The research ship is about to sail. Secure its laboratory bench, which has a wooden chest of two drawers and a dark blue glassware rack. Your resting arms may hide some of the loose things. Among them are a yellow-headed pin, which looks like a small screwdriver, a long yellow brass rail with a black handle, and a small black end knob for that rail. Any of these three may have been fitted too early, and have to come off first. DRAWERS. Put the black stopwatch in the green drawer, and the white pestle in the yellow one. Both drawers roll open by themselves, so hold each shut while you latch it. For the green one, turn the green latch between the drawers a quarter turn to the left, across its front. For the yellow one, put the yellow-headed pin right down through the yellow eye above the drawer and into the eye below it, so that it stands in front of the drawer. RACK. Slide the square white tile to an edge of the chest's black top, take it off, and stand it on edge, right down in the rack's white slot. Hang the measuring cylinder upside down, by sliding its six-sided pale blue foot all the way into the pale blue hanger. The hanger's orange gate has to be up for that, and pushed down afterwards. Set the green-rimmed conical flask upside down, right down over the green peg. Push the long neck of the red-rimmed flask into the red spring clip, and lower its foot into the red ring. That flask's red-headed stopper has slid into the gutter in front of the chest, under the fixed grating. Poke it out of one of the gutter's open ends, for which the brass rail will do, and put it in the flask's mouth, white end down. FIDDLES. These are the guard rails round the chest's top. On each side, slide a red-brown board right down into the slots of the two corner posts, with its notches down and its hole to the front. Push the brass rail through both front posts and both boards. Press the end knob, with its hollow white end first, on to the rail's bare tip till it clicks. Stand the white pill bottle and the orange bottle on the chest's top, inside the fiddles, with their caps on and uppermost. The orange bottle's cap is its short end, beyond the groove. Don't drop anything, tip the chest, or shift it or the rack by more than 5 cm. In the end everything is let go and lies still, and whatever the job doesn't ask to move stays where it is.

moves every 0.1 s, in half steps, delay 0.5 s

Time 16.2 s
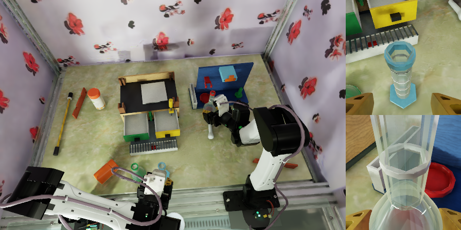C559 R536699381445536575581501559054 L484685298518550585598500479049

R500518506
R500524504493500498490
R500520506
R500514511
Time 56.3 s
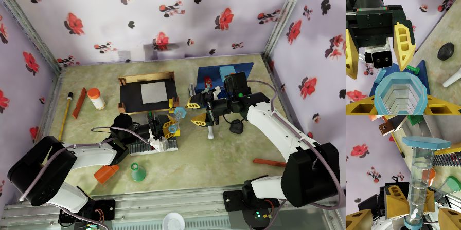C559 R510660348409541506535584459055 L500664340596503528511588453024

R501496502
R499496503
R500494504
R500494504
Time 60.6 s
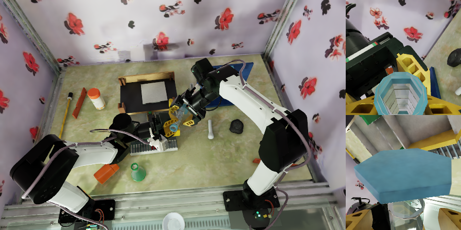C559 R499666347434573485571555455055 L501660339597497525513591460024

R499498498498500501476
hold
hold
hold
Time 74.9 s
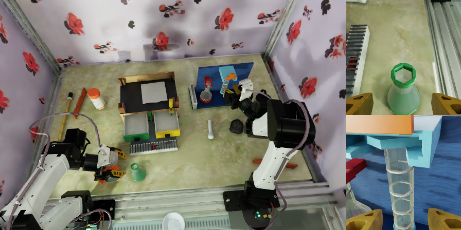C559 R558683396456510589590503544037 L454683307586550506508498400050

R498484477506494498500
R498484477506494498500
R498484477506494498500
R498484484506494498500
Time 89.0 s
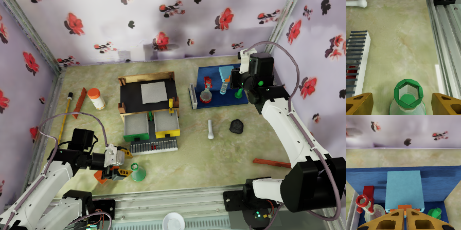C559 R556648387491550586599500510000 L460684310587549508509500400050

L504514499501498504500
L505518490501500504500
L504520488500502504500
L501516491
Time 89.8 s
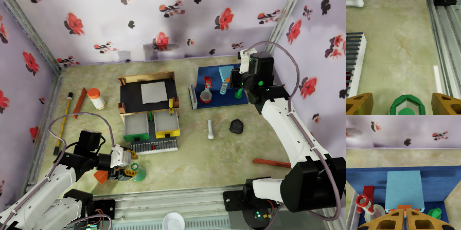C559 R556648387491550586599500510000 L464687308587549506508498400050

L498510501
L499504503
hold
hold
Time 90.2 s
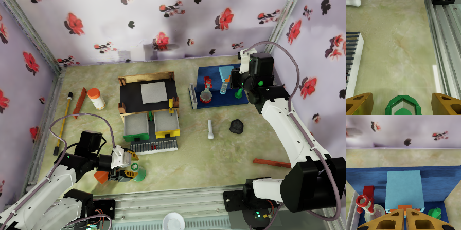C559 R556648387491550586599500510000 L464687308587549505507498400050

hold
hold
hold
L499500498499500498460
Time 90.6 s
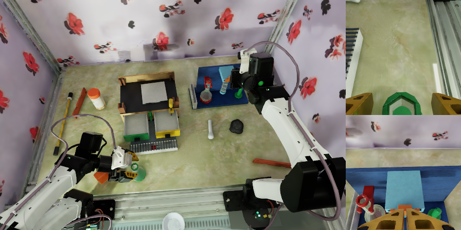C559 R556648387491550586599500510000 L464689308586550506508498400050

L499500498499500498460
L499500498500500500469
L500500500500500500474
L500500500500500500474
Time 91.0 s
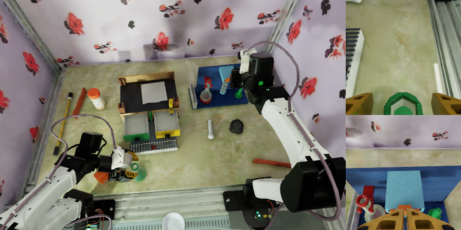C559 R556648387491550586599500510000 L464689308586550506508499400050

L500500500500500500474
hold
hold
hold
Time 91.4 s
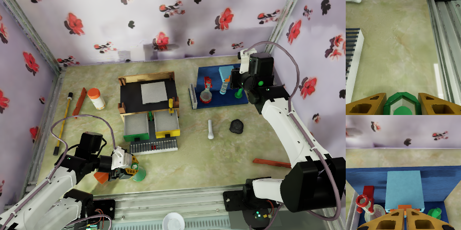C559 R556648387491550586599500510000 L464689308586550507508499400026

hold
R485520478479498512514 L498492494496500500490
R469538454459496522507 L497484486490500502490
R433538423434492541517 L497452493497500503490
R399522402419490556511 L501418502507500502490
R376502392412486565525 L515372526544504498490
R368498382405486570518 L527346541573510495490
R367500380401484571527 L536338542600514491490
R367496380399484572518 L541336549617516491490
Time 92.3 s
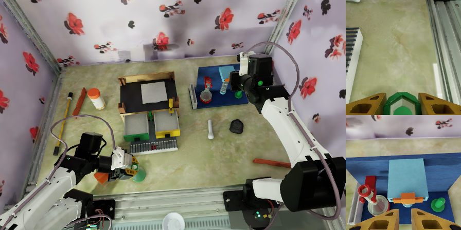C559 R554652384488559580599506510010 L463689307586551506508497400026

R368488382400482574526 L543346550630518488490
R367476387403482575517 L545348549638518485490
R367468391404482574524 L544370545632516485490
R367462397404480574515 L541388538625514485490
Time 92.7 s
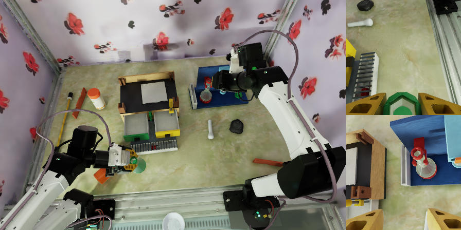C559 R537651374463576553592537511041 L466672309587548513505518402026

R369460407406480573513 L529424530594510489490
R374464414407480571505 L518456525565506492490
R388480422423484556500 L510468520541500495490
R402492431438486544500 L506474515526498496490
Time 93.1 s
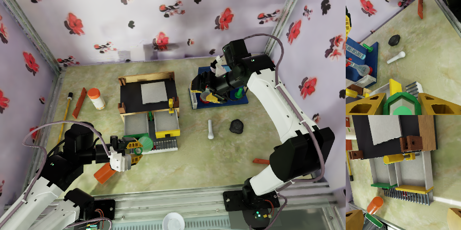C559 R515652359432572510572569493078 L474654313592531524496569428026

R433496451459490527500 L505476513520498496490
R458494465476494516500 L503478514516496498490
R482484481487496511500 L503478514516496496490
R492484486490496508500 L503480514516496496490
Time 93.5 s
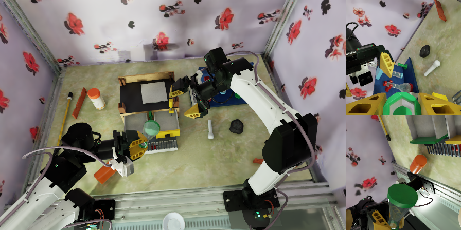C559 R495651346414546478551579467090 L477648315595519526495589454027

R497480486492496507500 L503480514516496496490
R499480486492496507500 L503478514516496496490
R498480484494496507500 L503480512514498497490
R500482483494496507500 L501484508510498498490
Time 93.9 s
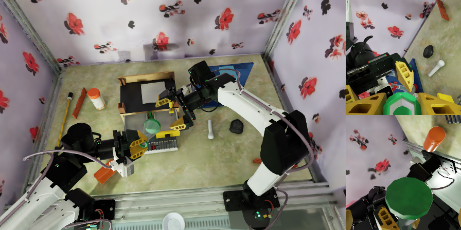C559 R487654340412537470547577458090 L477648314595518526495589455027

R500484485494496507500 L500488504506498500490
R502486488496496506500 L499490503
R503488490 L500492500
R502492495 L500492500
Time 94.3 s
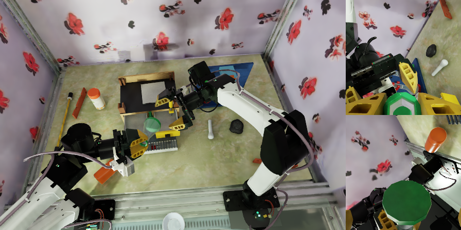C559 R486654341412536470546577457090 L477647315595517527496591458027

R503494497 L499492498
R503496497 L499492498
L500492500
L500494500
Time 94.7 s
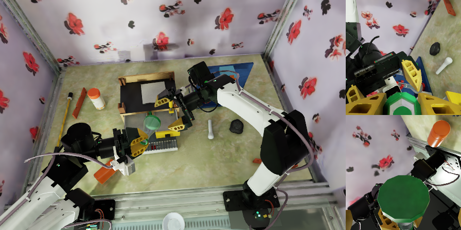C559 R486653339411532467545577455090 L477647316594516529497592461027

L500494500
R500504500 L499494498
R500504500
R500504500
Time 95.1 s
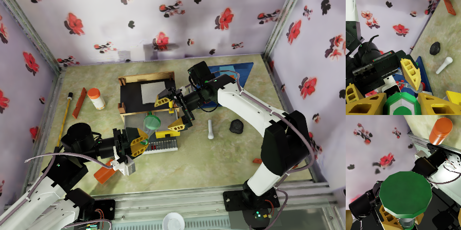C559 R486652339411532467544578456090 L477647316594516529497592461027

R500504500
R500504500 L500504500
L500504500
hold
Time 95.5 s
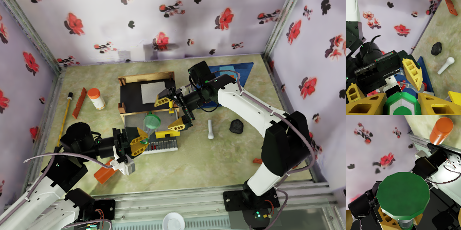C559 R486652339411532467544578456090 L477646316595515529497592462027

hold
hold
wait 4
R495502504501502497500
R491502506503504497500
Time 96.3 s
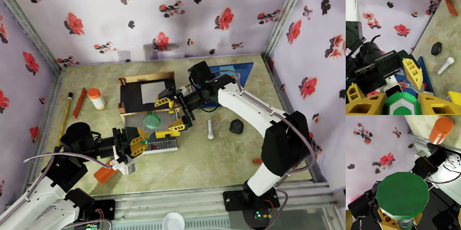C559 R486652339411532467544578455090 L477646316595515529497592461027

R482502503506506498500
R473502502507506497500
R468500502511506500500
R465492503514506503500
R468492506514506503500
R471492509514506503500
R477492511512506504500
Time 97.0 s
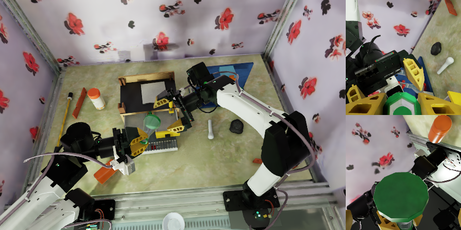C559 R484654337412533466546575453090 L477646316594515529497592461027

R481496512512506504500
R480496510510506505500
R480496510512506504500
R482494509510504505500
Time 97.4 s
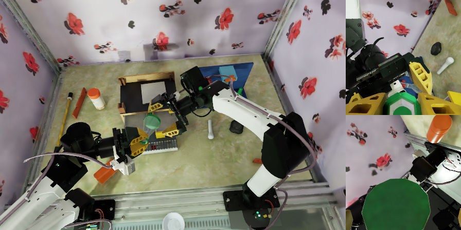C559 R480654335412534465547575454090 L477646316594515529497592461027

R487494510512504502500
R489492511510504503500
R492494512510504503500
R492492514510506503500
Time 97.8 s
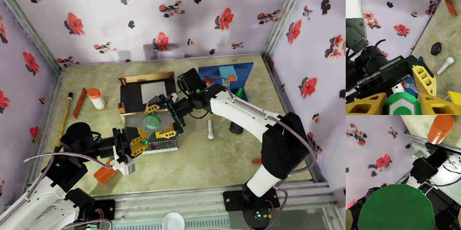C559 R478656334412534466547575454090 L477646316594515529497592461027

R493492516510506505500
R493494516512504504500
R495492515512504504500
R494490513510504503500
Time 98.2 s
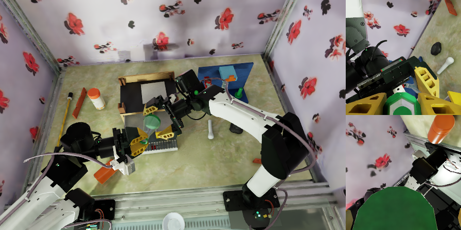C559 R477656333413534465547575454090 L477646316594515529497592461027

R495490510508502503500
R498490505505502502500
R499490503
R499492503
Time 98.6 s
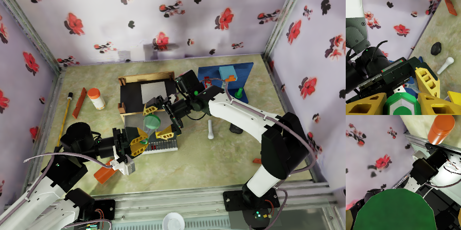C559 R476656333412534466547575454090 L477646316594515529497592461027

R500494500
R500496500
R500496500
R500496500
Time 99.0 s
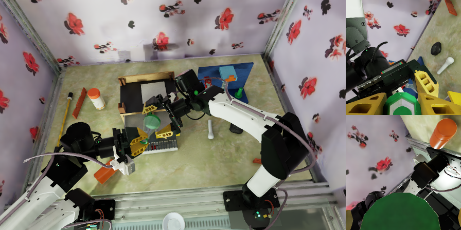C559 R476656335412534468546577456090 L477646316594515529497592461027

hold
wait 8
R500500500500500500460
R500500500500500500460
R500500500500500500460
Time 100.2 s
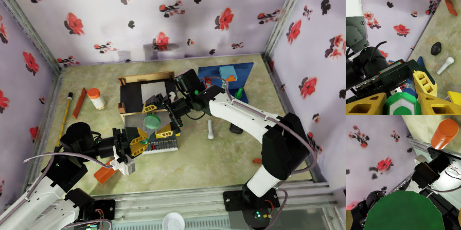C559 R476655335411534469545578457090 L477646316594515529497592461027

R500500500500500500460
R500500500500500500460
R500500500500500500460
hold
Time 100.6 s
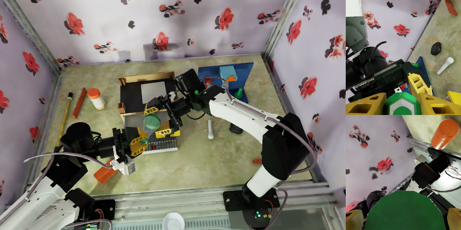C559 R476655335411534469545578457065 L477646316595515529497592461027

hold
hold
hold
L500500500500500500518
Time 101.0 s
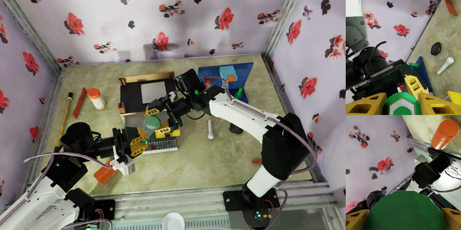C559 R476655335411534469545578457058 L477646316595515529497592461027

L500500500500500500518
L500500500500502500516
hold
L501504497
L501504497
L501504497
L501504497
L500504500
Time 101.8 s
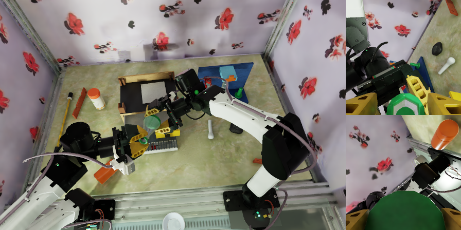C559 R476655335411534469545578457058 L477645316595515529497592462043

L500504500
L500504500
L501504502
L501504502
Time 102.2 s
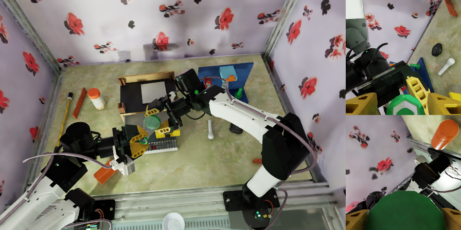C559 R476655335411534469545578457058 L477645316595515528497592462043

L499504503
hold
hold
hold
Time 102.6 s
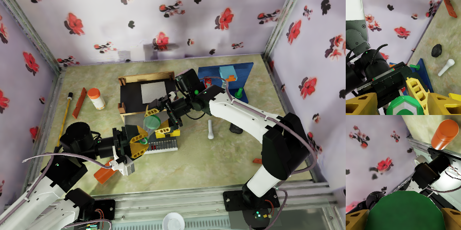C559 R476655335411534469545578457058 L478645316595515527497592462043

R520502492504498494490 L493506492498502501500
R540504487510496487490 L487512484494506502500
R581484481527494481490 L470510473494508502500
R616464483543492479490 L456516466491510504500
R647448502562492478490 L446506461493508503500
R661448512574490475490 L446504461493508503500
R664462530581490470490 L458502469493506503500
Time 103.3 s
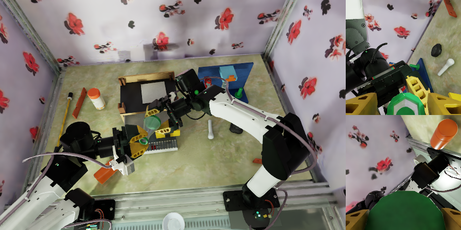C559 R477655334412536468547577457058 L477645316595515527497592462043

R664476541582490468490 L471496475496504501500
R659488560584492467490 L486500482496504500500
R656490574588492468490 L494500485
R649496590590492467490 L499500486
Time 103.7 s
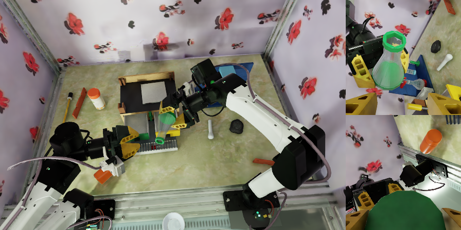C559 R492645335414547479551583477058 L470645315595515529497593462043

R646498604595492467490 L499502487
R638504618595494467490 L500502489
R634506632598494466490 L500502489
R626518646596496466490 L500502489
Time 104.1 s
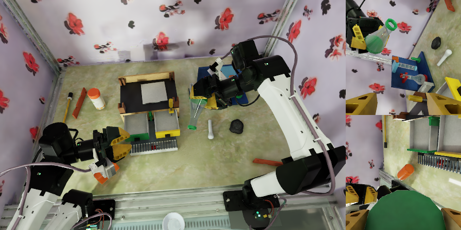C559 R517636346420560507560579512058 L464643314594514530497593464043

R622532652593498468490 L499502492
R613544656585498471490 L499500492
R605548659582498474490 L500500496
R590558652573496478490
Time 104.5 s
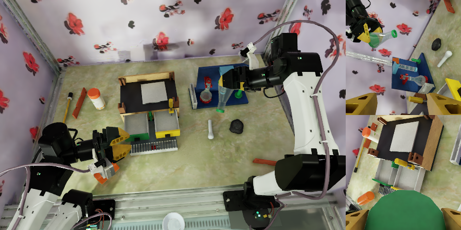C559 R544633364431560541572553544058 L464643313595514529497593463043

R578564644567496480490
R557576617552496484490
R543588593539496489490
R526582554519496495490
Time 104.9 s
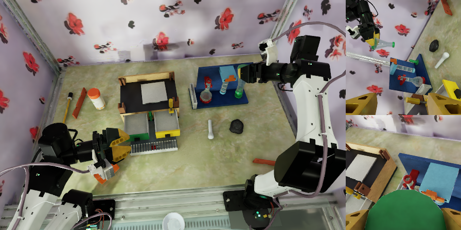C559 R561638381441550563580525555058 L464644312595515528497592462043

R515574526506496500490
R509550512
R507538506
R507536506
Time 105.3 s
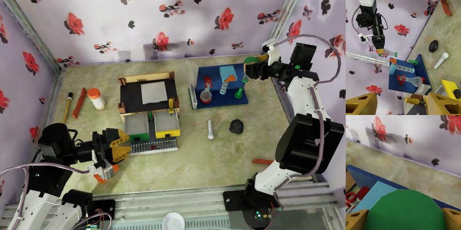C559 R571649400445538575581504558058 L464644312595515528497592461043

R506538504
R506540504
R506540504
R506536504
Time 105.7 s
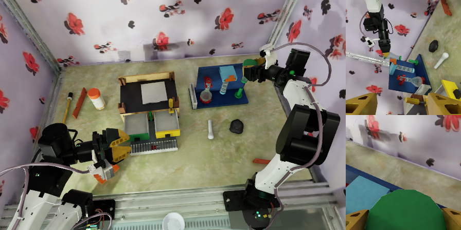C559 R573656404445535576581501558058 L464644312595515528497592461043

R505522502
R503506501
hold
hold
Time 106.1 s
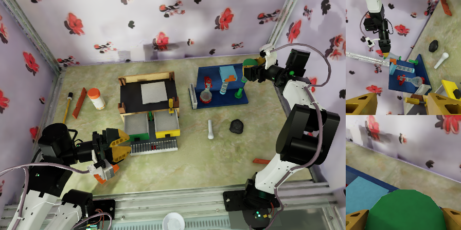C559 R573658405444535576581501559058 L464644312595515528497592461043

hold
hold
hold
R500506500
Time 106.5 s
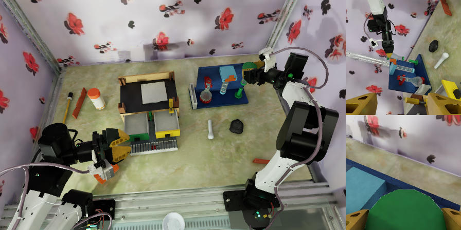C559 R574661405444535575580501559058 L464644312595515528497592461043

R500512500
R500518500
R500522500
R503518501
R503518501501502502490
R503516501
R501516502
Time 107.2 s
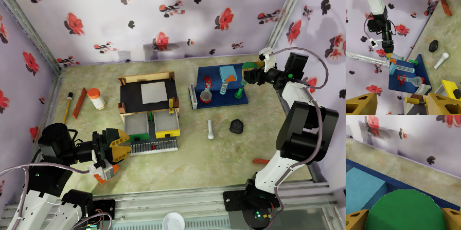C559 R574661405444535575580501560058 L464644312595515528497592461043

R501510504
R501504504499500503490
hold
hold
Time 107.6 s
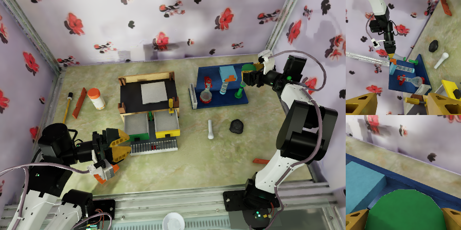C559 R574664405444535575580501560058 L464644312595515528497592461043

hold
hold
hold
hold
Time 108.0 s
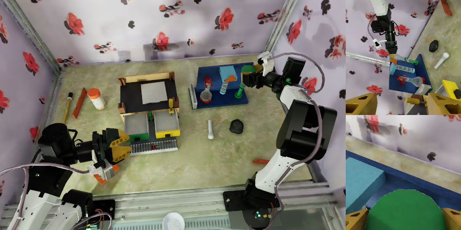C559 R574665405444534575580501560058 L464644312595515528497592462043

hold
R501496502
R501502502
R501508502
R501508502
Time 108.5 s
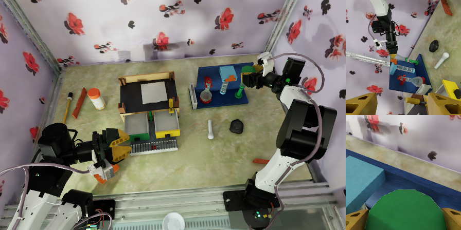C559 R574666405443534575580501560058 L464644312595515528497592462043

R501512502
R501514502
R500514500
R499520498
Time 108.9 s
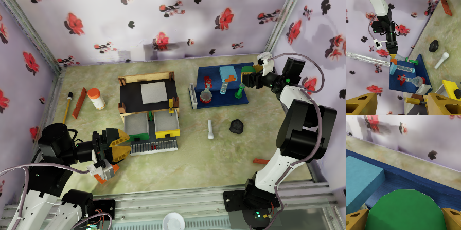C559 R574666405443534575580502560058 L464644312595515528497592462043

R499524496
R499524496
R499526496
R499524496
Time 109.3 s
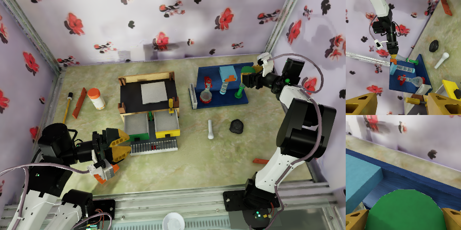C559 R574667405443534575580502559058 L464644312595515528497592462043

R499522496
R499524496
R499524496
R499524496
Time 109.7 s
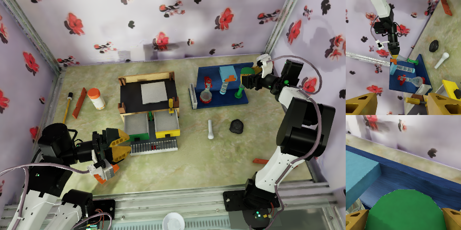C559 R574669405443534575580502559058 L464644312595515528497592462043

R499524496
R499526496
R499524496
R499524496
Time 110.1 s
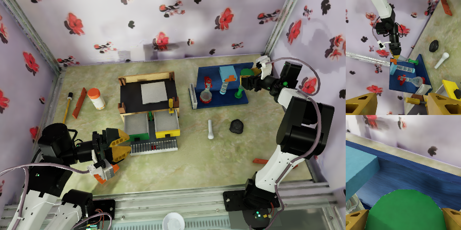C559 R574672405443534575580502559058 L464644312595515528497592462043

R499524496
R500524496
R500524496
R499526496
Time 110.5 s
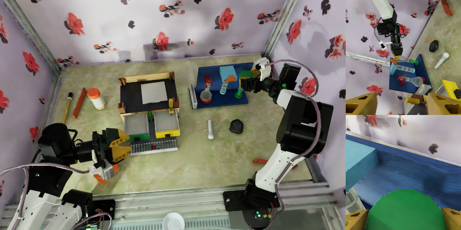C559 R574674405443534575580503560058 L464644312595515528497592462043

R499524496
R499524496
R499524496
R499522496
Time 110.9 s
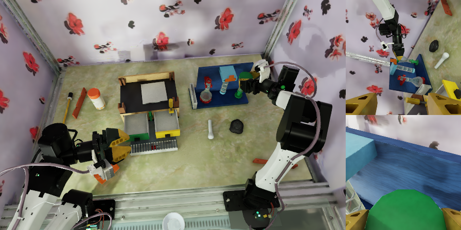C559 R574677405443534575580503560058 L464644312595515528497592462043

R499524496
R499526496
R500526496
R500522496
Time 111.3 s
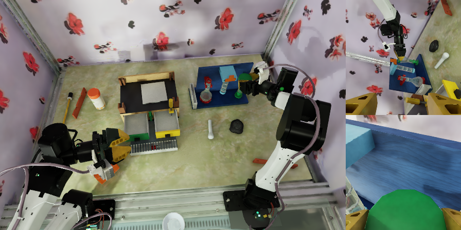C559 R574679405443534575580503560058 L464644312595515528497592462043

R499516496
R499510496
R500510494
R500510496
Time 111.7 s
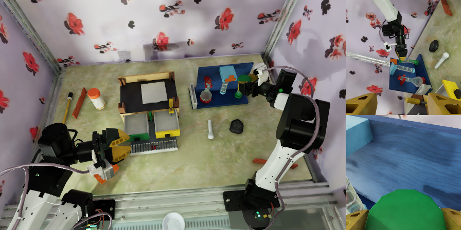C559 R574681405443534575580503560058 L464644312595515528497592462043

R498510494
R500508496
R501506497
R499506498
